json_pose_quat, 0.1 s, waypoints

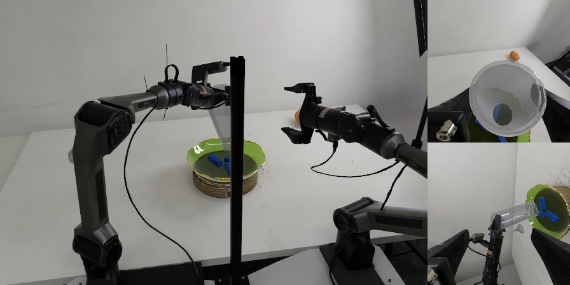R 235 -195 303, 90 39 -19, -24 8 -97, 100. L 410 -41 270, 71 -56 -44, -49 -83 27, 85. Camera -665 126 747, 86 -12 -50, -15 -99 -2
{"right": {"position": [0.235, -0.195, 0.303], "rotation": [0.560, -0.606, 0.476, -0.304], "gripper": 0.100}, "left": {"position": [0.410, -0.041, 0.270], "rotation": [0.247, 0.834, -0.153, 0.469], "gripper": 0.085}}

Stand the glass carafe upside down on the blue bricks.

{"right": {"position": [0.236, -0.195, 0.303], "rotation": [0.555, -0.608, 0.479, -0.305], "gripper": 0.099}, "left": {"position": [0.396, -0.044, 0.284], "rotation": [0.186, 0.821, -0.260, 0.473], "gripper": 0.068}}
